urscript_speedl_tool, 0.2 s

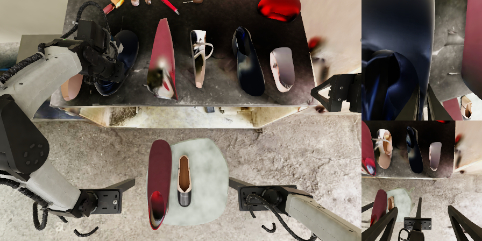R 347 334 146, -4 90 42, 100 2 5, 94. L -229 587 317, 16 95 25, 97 -11 -20, 13. Camera 638, 1 97 23, 100 -1 0

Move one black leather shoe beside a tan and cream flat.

speedl(in_tool([0.000, 0.000, 0.000, 0.00, 0.00, 0.00]), a=5) # right
rq_move(0) # right
speedl(in_tool([0.002, 0.001, -0.004, -0.42, 0.15, -0.03]), a=5) # left
rq_move(255) # left
